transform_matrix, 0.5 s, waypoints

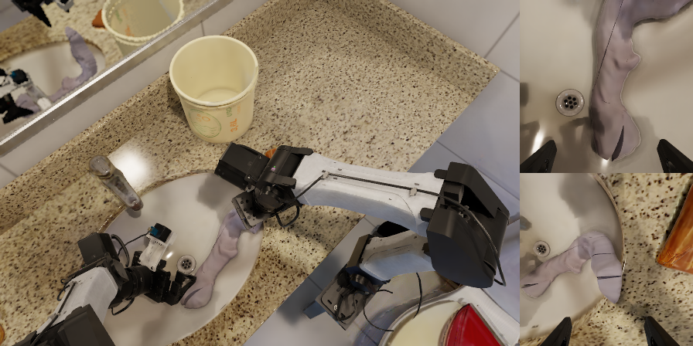R 247 -170 76, 20 -2 -98, -27 -96 -4, 66. L 303 46 -41, -15 -56 -81, -89 -28 36, 94. Camera 64 16 796, 30 -30 -90, -71 -71 0
right matrix: 0.941 -0.270 0.204 0.247 -0.272 -0.962 -0.019 -0.170 0.201 -0.038 -0.979 0.076; gripper: 0.066
left matrix: 0.427 -0.892 -0.150 0.303 -0.778 -0.278 -0.563 0.046 0.460 0.357 -0.813 -0.041; gripper: 0.094

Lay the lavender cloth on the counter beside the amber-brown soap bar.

right matrix: 0.911 -0.359 0.205 0.248 -0.350 -0.933 -0.082 -0.171 0.221 0.004 -0.975 0.060
left matrix: 0.365 -0.904 -0.220 0.298 -0.791 -0.177 -0.586 0.026 0.491 0.388 -0.780 -0.069
